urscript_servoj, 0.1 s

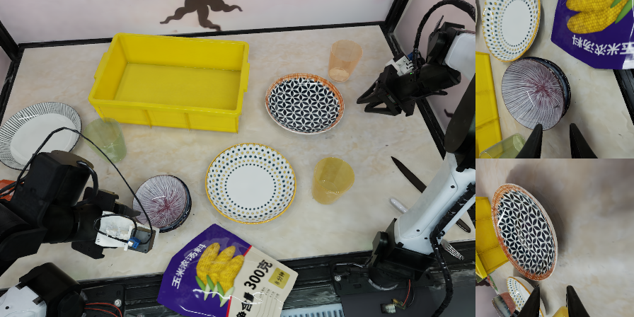R joints -24 104 76 -56 -37 7, 359 -356 101, 30 52 -80, -39 -70 -61, 26. L joints -39 37 35 -56 12 74, 120 168 122, 27 -48 -84, -83 32 -45, 26. Camera -117 -1 715, 50 -6 -86, -11 -99 0
servoj([-0.4147, 1.8230, 1.3298, -0.9825, -0.6499, 0.1162]) # right
rq_move(183) # right
servoj([-0.6813, 0.6472, 0.6050, -0.9818, 0.2131, 1.2965]) # left
rq_move(182) # left

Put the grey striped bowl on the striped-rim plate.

rq_move(182) # right
servoj([-0.8204, 0.6872, 0.6359, -0.9817, 0.1219, 1.1206]) # left
rq_move(181) # left
